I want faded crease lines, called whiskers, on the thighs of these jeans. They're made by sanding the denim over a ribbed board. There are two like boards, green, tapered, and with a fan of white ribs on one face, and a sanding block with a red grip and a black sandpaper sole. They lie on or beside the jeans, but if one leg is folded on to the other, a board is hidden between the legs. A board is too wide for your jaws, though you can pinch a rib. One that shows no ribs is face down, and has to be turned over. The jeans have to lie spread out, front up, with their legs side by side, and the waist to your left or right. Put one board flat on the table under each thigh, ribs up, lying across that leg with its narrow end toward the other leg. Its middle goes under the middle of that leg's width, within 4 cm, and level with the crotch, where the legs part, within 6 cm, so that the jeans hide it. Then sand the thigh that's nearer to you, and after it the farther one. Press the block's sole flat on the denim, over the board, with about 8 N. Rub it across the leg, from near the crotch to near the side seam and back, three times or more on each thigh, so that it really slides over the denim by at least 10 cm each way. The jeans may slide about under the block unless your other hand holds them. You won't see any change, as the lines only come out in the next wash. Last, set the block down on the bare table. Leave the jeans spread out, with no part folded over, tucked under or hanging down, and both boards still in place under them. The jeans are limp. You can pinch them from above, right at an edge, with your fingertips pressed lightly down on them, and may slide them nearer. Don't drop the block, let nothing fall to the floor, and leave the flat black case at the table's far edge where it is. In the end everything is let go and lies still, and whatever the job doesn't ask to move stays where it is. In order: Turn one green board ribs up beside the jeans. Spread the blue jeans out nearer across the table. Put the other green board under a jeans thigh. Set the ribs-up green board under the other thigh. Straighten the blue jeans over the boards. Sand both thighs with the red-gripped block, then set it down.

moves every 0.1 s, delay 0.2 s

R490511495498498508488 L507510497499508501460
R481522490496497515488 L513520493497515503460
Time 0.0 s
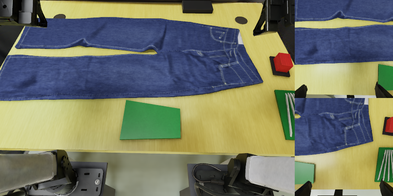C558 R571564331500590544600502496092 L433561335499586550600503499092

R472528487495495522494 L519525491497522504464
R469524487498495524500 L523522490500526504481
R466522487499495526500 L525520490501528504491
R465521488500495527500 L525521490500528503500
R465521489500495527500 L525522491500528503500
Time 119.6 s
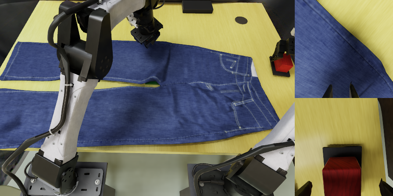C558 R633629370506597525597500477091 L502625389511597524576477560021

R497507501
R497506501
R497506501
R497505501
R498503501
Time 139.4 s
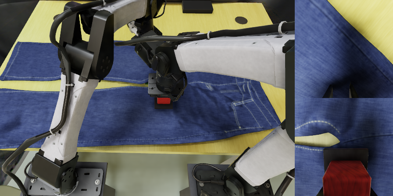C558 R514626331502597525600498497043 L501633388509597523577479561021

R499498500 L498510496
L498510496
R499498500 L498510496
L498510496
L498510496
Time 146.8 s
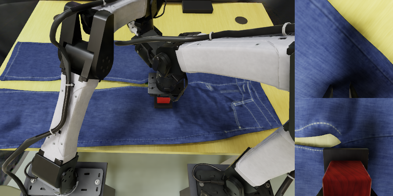C558 R514625331502597526600499498043 L501633388509597523577479561021

R498498501 L498510496
R500502499 L498510496
R500503498 L498510496
R500503498 L498510496
R500503499 L498510496
R500502499 L498510496
R500502499 L498510496
R500502499 L498510496
R500502499 L498510496
R500502499 L498510496
R501502499 L498510496
R501502499 L500502501499500500500
R501502499 L502493505500500500500
R501502499 L503481507
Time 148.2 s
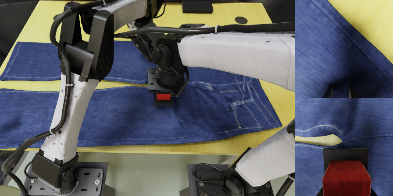C558 R513621332501596527600499498043 L501633388509597522577479561021

R500502499 L504470510
R501502499 L494466501504500497500
R501502499 L485463495507500495500
R501502499 L481460490507500495500
R501502499 L475460483506500495500
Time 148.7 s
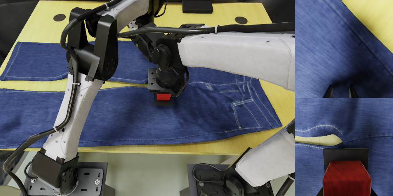C558 R513621332501596527600499498043 L500633385505599515577486562021

R501502499 L472459486508500493500
L467458481507500493500
L477457492509500493500
L481456492511501493500
L481457488511501492500
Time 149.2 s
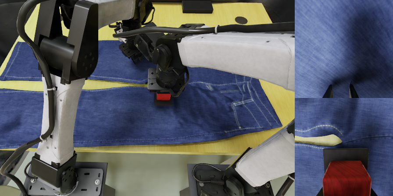C558 R513621332501596527600499498043 L489632373504599510577490563021

L476458481510501492500
L481458491511501492500
L485460488511501493500
L487463482510501493500
L485465473509501493500
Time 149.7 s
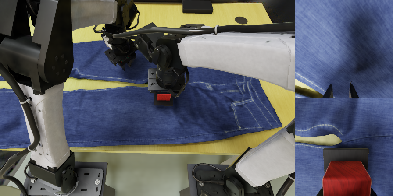C558 R513621331501596526600499498043 L479629363506599510577489563021

L489465486511500492500
R500500510 L494466485511500492500
R501499520 L496469479510500493500
R500497529 L496471470509500493500
R498491528 L500470482511500493500
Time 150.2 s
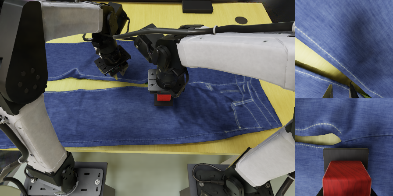C558 R514623332502597525600498498043 L474627349507599508577489562021

R497489529503499502490 L504472482511500493500
R497489531502499502490 L507475477510499493500
R498490536 L509476468509499493500
R498490528502500502490 L509476479509499492500
R498491527502499502490 L511478479509498492500
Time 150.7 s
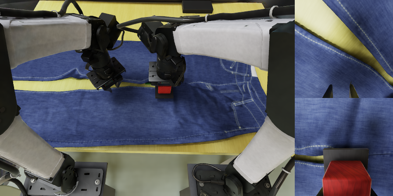C558 R515624341503597523600497498043 L471625335508599508578489562021

R497492530503499502490 L512481473508498493500
R498493534503500502490 L514482466507498493500
R499493528503500502490 L512481478507497493500
R498495525503500502490 L517485480507496493500
R498498524502500502490 L522488477506496493500
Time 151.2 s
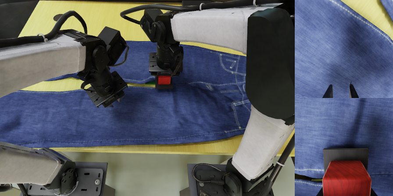C558 R515624350503597523600497498043 L475624320510599508579487560021

R498502526502500502490 L526489472506496492500
R498500522503500502490 L520487484507495492500
R497495516503500502490 L526489492507494492500
R496492514504500503490 L534492496507494493500
R497492513504500503490 L542495494506495493500
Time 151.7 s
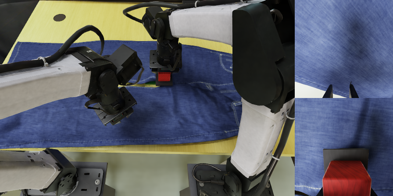C558 R515627355504598521600497499043 L482625308511599507580487559021

R497492512504500503490 L532495498505494493500
R497492512504501502490 L532495503506493493500
R498492510503501502490 L534495506506494492500
R498494507 L535496505505495492500
R499498503 L529490509505496491500
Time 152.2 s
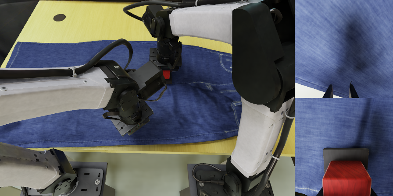C558 R515626357502597523600498499043 L493630303510599507579488560021

L524489512506496491500
L521493512505497491500
L517497510505498493500
L516499510504498493500
L513500508504498493500
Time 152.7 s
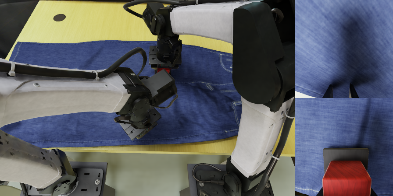C558 R515626358501597524600499498043 L497633302509599507578489562021

L511501507504498493500
L508502505503499494500
L505504502503499495500
L503505501502499495500
L503504501502499496500
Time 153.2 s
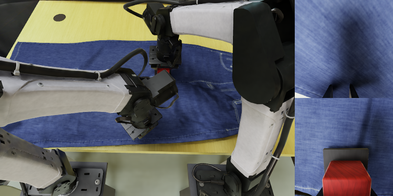C558 R514626358501597524600499498043 L498634302510599508578488562021

L503504501502499496500
L503504502502499496500
L503504501502499496500
L503504501502499496500
L503504501502499496500
L503504501502499496500
L503504501502499497500
L503504501501499497500
L503504502502499497500
L503504502501499496500
L503504502501499496500
L503504501501499497500
R501504506 L500505500501499498500
R502508512 L498506499500499500500
R502510510 L495508497499500502500
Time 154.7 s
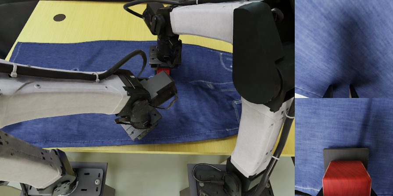C558 R514626359501597525600499498043 L498634303511599508577486562021

R504511505 L493508497498500503500
R507513495496499498490 L494506497
R509519488492499496490 L494506497
R510520502495499496490 L494506498
R510521516498500496490 L495506498
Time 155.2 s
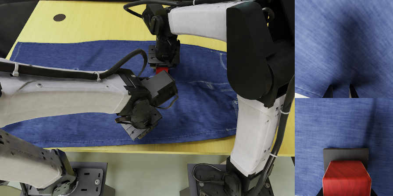C558 R514628361501597525600500498043 L498634303510599508578487562021

R511523529498500496490 L495506498
R513526537497501496490 L494506498
R514528536495500495490 L494506498
R515529535494500495490 L494506497
R515531535493499495490 L494506497
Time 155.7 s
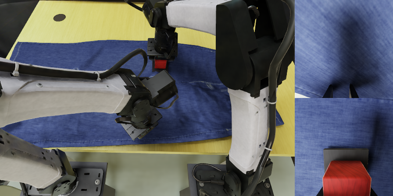C558 R513628372500596527600501497043 L498634303510599508578487562021

R515532533493499495490 L494506498
R514533532493499496490 L494506498
R514534532493499496490 L494506497
R513531521493499496490 L494506497
R512528509493499497490 L494506498
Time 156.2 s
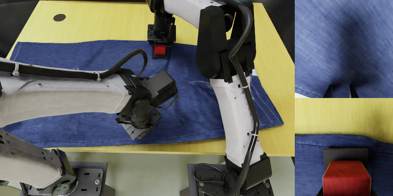C558 R513628390500596528600500497043 L498634303510599508578487562021

R511532485488498496490 L494506498
R512536466483498495490 L494506497
R512539452478497494490 L494506497
R512540451478497494490 L494506497
R511541442479497494490 L494506498
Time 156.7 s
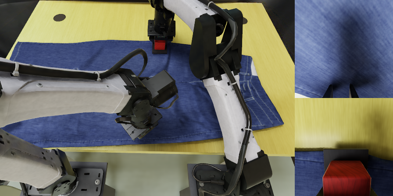C558 R513628395500596527600500497043 L498634303510599508578487562021

R512543432478498494490 L494506498
R511541440479498494490 L494506498
R509544437479498494490 L494506497
R507544430480498494490 L494506497
R506541434480498494490 L494506497
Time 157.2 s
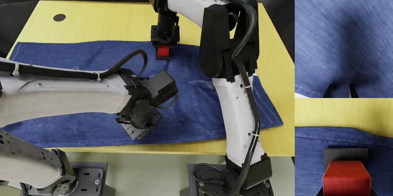C558 R516628386501597523600499497043 L498634303510599508578487562021

R505540429480497494490 L494506498
R505542440481497494490 L494506497
R504539433481497494490 L494506497
R504538428482497495490 L494506497
R504536434482497495490 L494506497
